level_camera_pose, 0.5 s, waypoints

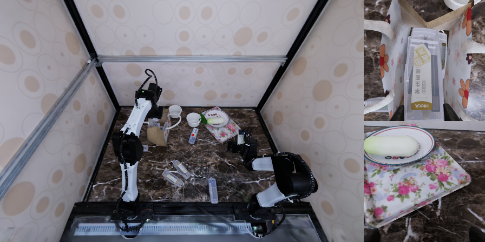R 353 821 520, -5 50 87, 100 -1 7, 95. L -147 685 598, 1 95 31, 100 1 -6, 38. Camera 892, 1 77 64, 100 -1 0
R588705380495550587600499507095 L463671399501595531600501494038

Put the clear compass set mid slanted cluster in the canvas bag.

L463685402500598520600501498024
